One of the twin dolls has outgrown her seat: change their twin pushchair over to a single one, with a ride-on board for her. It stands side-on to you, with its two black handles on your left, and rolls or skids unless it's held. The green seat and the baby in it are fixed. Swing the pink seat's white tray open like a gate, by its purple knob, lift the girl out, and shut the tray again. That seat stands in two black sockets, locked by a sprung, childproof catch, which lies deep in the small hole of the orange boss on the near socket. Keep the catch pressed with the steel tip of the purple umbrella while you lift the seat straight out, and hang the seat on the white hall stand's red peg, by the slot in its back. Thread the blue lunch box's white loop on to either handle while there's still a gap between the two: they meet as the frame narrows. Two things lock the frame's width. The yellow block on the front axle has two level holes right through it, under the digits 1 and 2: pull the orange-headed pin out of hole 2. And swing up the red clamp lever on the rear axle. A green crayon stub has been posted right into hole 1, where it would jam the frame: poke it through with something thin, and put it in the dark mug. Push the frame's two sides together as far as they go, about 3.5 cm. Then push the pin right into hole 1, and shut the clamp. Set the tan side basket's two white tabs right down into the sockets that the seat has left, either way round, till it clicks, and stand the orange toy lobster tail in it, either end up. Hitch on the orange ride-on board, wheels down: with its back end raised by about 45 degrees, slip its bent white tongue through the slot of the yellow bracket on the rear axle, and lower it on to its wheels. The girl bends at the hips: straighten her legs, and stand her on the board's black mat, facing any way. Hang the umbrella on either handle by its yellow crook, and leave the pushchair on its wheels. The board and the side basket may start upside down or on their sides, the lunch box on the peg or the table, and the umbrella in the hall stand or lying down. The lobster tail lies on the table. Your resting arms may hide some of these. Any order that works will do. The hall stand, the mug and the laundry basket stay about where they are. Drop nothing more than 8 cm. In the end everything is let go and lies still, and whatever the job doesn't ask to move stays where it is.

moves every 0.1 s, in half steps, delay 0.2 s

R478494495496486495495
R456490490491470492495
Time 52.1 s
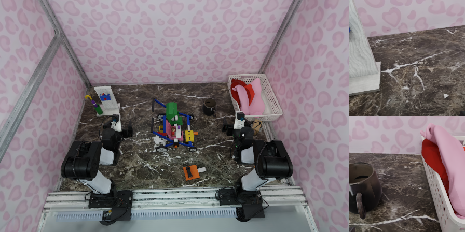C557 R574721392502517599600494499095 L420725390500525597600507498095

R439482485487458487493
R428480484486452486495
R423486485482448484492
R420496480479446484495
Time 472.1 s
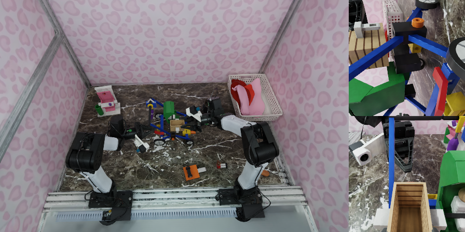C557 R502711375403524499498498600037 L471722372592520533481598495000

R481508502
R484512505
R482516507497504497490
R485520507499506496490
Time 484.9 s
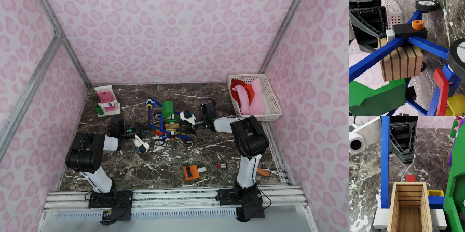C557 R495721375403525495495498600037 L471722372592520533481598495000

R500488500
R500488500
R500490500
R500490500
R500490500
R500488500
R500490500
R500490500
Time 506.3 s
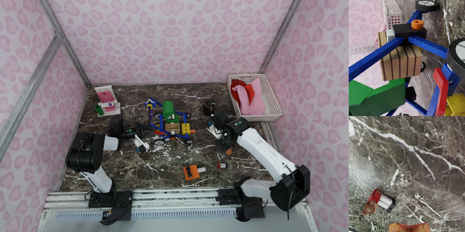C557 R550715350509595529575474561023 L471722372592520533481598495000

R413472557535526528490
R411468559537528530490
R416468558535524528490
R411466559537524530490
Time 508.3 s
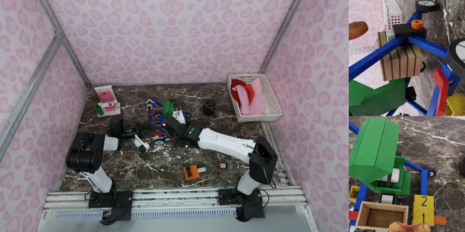C557 R499703375498558581598486512023 L471722372592520533481598495000

R465484520518510522490
R470492517515508519490
R472500513513506516490
R473504511510504515490
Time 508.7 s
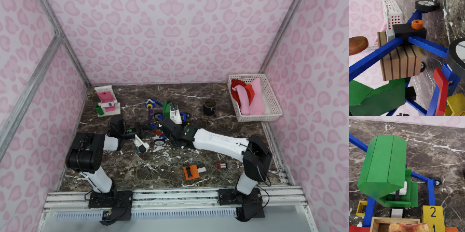C557 R495702377499552585599490507023 L471722372592520533481598495000

R476510509508504514490
R479512506507502512490
R482514507506502511490
R484514505508502509490
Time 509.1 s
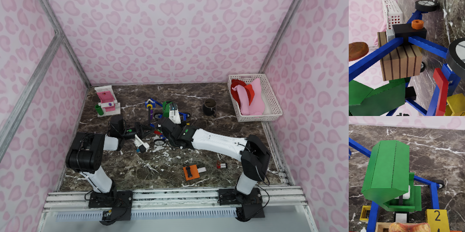C557 R494702378499551586600493506023 L471722372592520533481598495000

R484510505506502508490
R485510504506502508490
R485508504506502508490
R485508504506502508490
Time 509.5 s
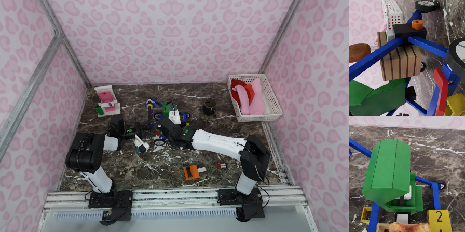C557 R494702378498550587600493506023 L471722372592520533481598495000

R485508504506502508490
R485510504505502506490
R485510504505502506490
R485510504505502506490
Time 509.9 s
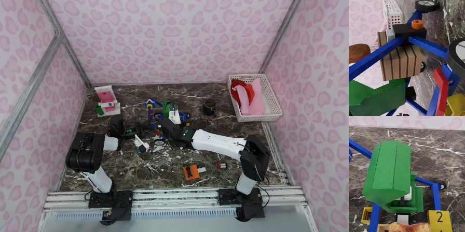C557 R494702378498550587600494506023 L471722372592520533481598495000

R487510503505502506490
R487508503505502506490
R487508503505502506490
R487508503505502506490
R487508503505502506490
R487508503505502506490
R487508503503502507490
R490506503502502506490
R494500502502502506490
R496498501
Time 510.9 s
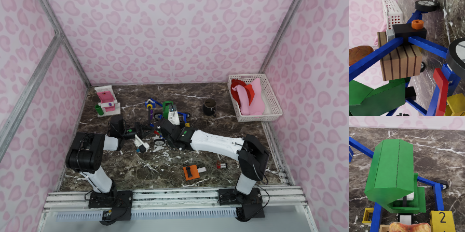C557 R493703378498549587600495505023 L471722372592520533481598495000

R496496501
hold
hold
hold
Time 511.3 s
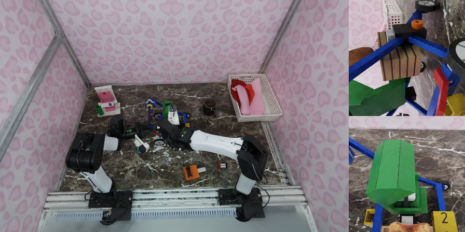C557 R492703378498548588600496504023 L471722372592520533481598495000

R498510501
R497522500
R497534500
R496538501
R496536501
R496530501
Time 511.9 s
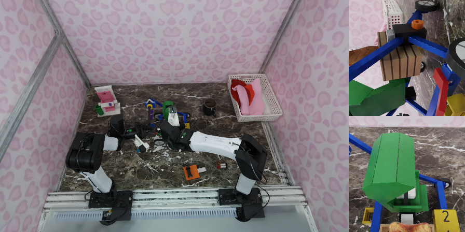C557 R492707378498548588600496504023 L471722372592520533481598495000

R496518501
R494514502
R494514502
R496518501
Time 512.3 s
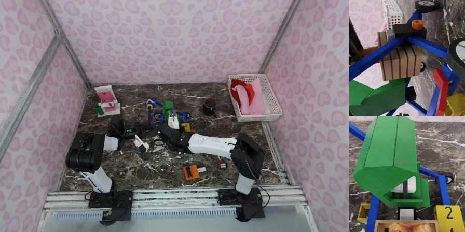C557 R492712378498548587600496504023 L471722372592520533481598495000

R497514500
R497512500
R497512500
R499514498
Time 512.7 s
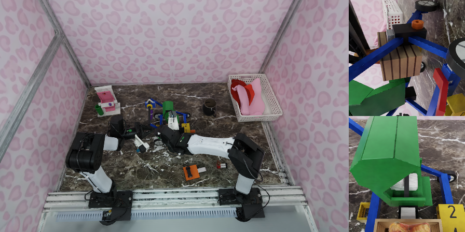C557 R492714378498548588600496504023 L471722372592520533481598495000

R499514498
R500508500
hold
hold
